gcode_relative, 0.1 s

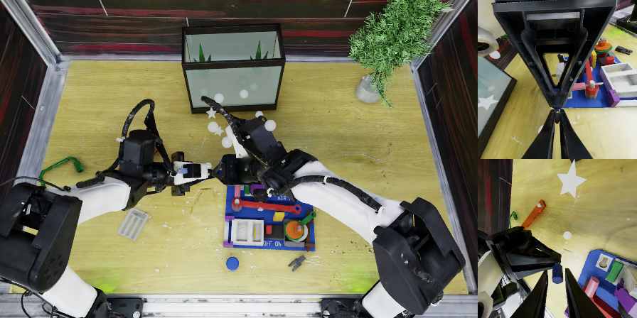R 309 29 115, 23 64 -74, 23 -77 -59, 25. L 315 58 88, 16 -91 -38, -95 -4 -32, 6. Camera 4 -5 857, 42 -1 -91, 0 -100 1

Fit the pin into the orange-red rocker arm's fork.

T1 G91 G1 X-0.1 Y0.1 Z0.4 A0.0 B0.0 C0.0 S18.2
T2 G91 G1 X0.0 Y0.0 Z0.0 A0.0 B0.0 C0.0 S0.0
